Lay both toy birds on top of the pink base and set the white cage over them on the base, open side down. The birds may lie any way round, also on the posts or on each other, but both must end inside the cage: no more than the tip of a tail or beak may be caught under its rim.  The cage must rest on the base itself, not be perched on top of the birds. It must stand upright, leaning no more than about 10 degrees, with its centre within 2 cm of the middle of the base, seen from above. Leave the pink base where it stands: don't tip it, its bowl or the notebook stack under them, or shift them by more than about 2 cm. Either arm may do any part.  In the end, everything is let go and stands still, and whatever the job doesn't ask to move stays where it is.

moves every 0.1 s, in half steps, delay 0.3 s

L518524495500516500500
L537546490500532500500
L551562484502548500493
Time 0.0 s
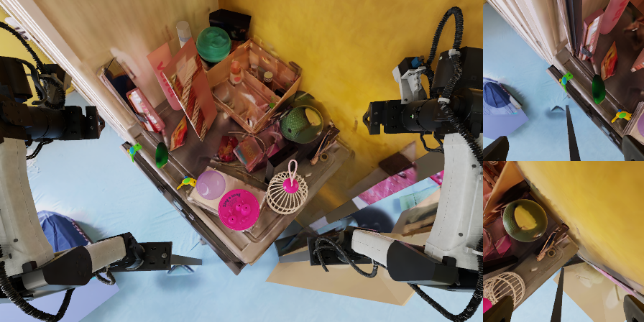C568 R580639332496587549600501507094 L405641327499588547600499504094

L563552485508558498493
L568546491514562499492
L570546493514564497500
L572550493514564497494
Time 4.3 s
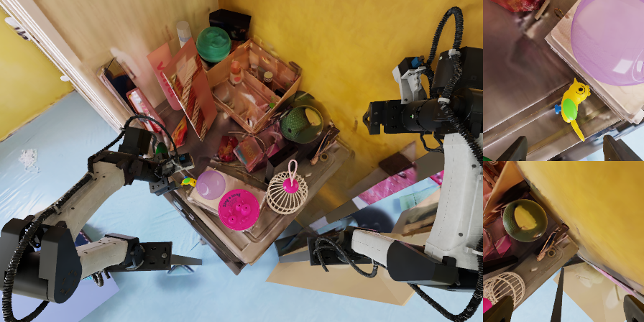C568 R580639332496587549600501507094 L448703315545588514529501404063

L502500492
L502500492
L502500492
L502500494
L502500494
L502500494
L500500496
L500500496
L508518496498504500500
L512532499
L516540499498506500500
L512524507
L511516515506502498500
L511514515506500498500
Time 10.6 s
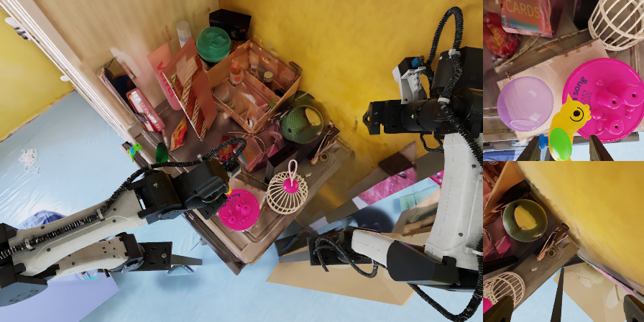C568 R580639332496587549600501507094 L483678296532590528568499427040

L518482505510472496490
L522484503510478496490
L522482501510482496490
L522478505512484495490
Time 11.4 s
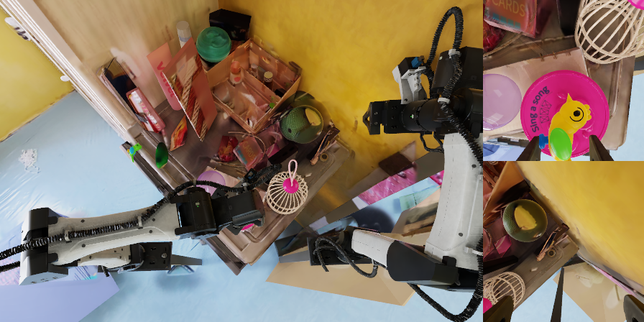C568 R580639332496587549600501507094 L495680288525591533579500439040

L520472509510490492490
L517470513510490492490
L513468515512492493490
L509466516512494493490
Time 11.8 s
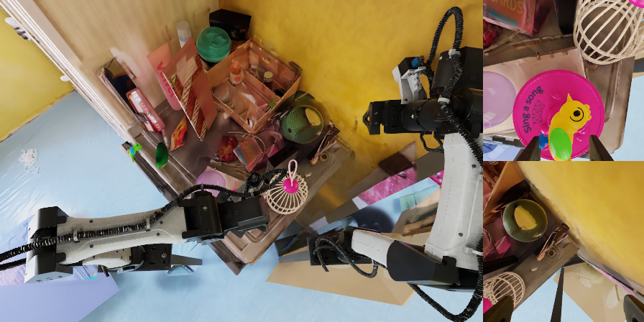C568 R580639332496587549600501507094 L497681287524591534581501441040

L509466516512494493490
L509466516512494493490
L509466516512494493490
L509466516510496492490
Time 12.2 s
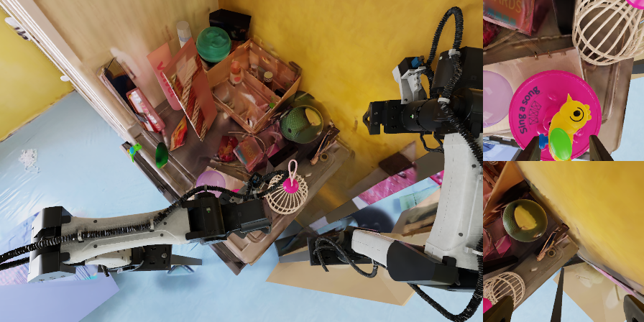C568 R580639332496587549600501507094 L498682287523591534582501442040

L509466516510496492490
L509466516510496492490
L509466516510496492490
L509466516510496492490
L509466516510496492490
L507472514510496494490
L502482510508496496490
L498490506
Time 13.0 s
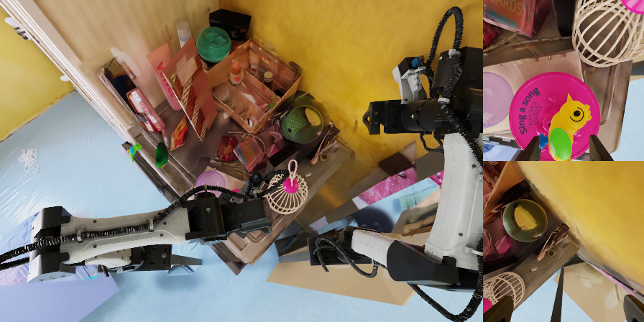C568 R580639332496587549600501507094 L499680288525590536582500443040

L498492502
L498494502
L498494500
L498494500
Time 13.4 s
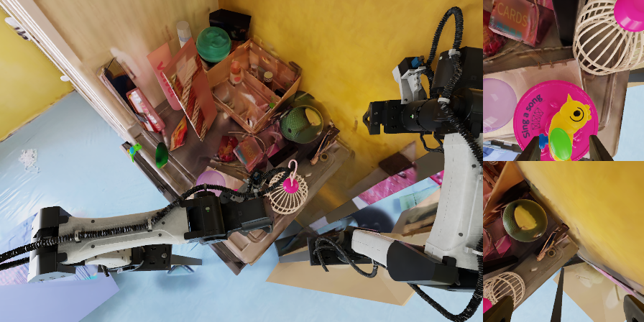C568 R580639332496587549600501507094 L499678289525589539583501444040

L498494500
L498494500
L498494500
L498494500
L498494500
L498494500
L500502496
L502508492
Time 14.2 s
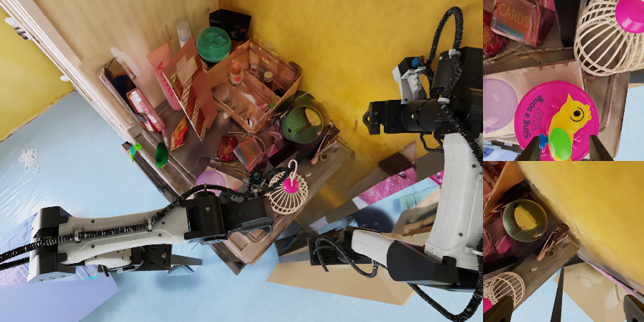C568 R580639332496587549600501507094 L499678289525589539583502444040

L502508492
L502514494
L502520498
L500522498
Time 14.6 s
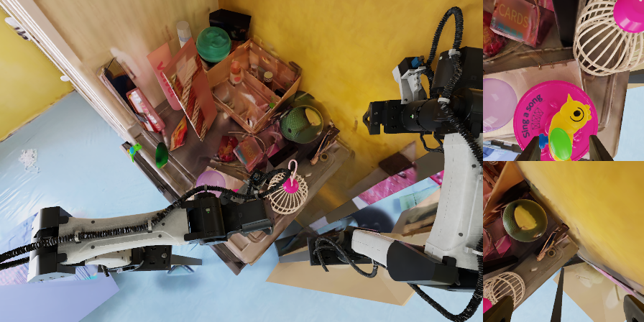C568 R580639332496587549600501507094 L500678288525588540583502444040

L498528498
L496532498
L496528498
L496524498
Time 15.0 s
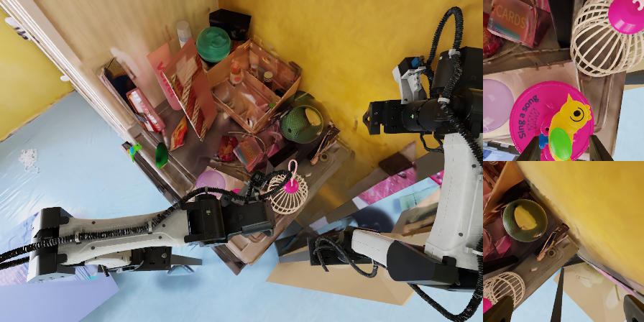C568 R580639332496587549600501507094 L500678288526588540583501444040

L496520500
L496520500
L494520500
L494522500
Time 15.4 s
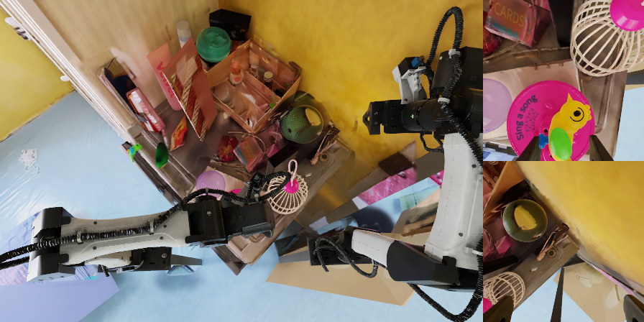C568 R580639332496587549600501507094 L501680288526588540583500444040

L494522500
L494522500
L492522500
L492522500
L492520500
L494520500
L494520500
L494520500
L494520500
L494520500
L494516500
L498510500
L500506500
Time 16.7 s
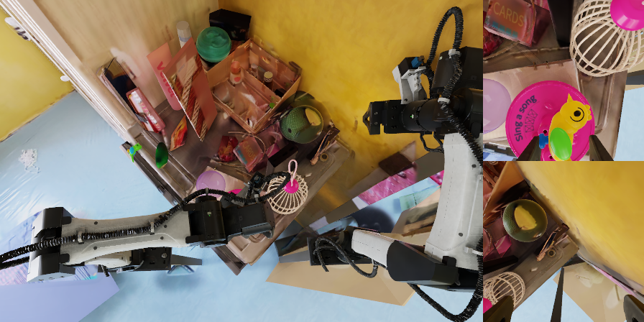C568 R580639332496587549600501507094 L500681288526588540583500444040

L500506500
L498506500
L498506500
L498506500
L498504500
L498504500
L498504500500500502529
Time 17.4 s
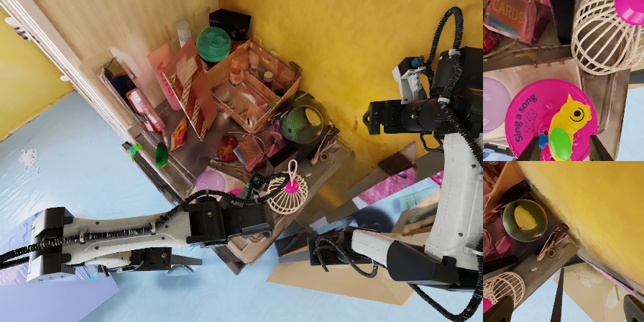C568 R580639332496587549600501507094 L500682288526588540583501444040

L498504500500500502529
L498504500500500502524
L498504500
L498504500
L498504500
L486468505
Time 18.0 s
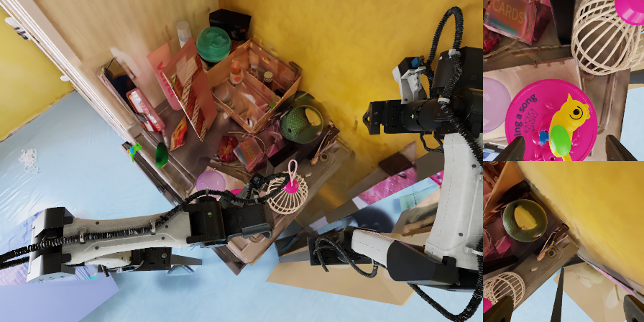C568 R580639332496587549600501507094 L500682288526588540583501444067

L473430511
L449434524500496500500
L428444535502494498500
L406472542502492500500
L423498526500498506500
L427510523498500510500
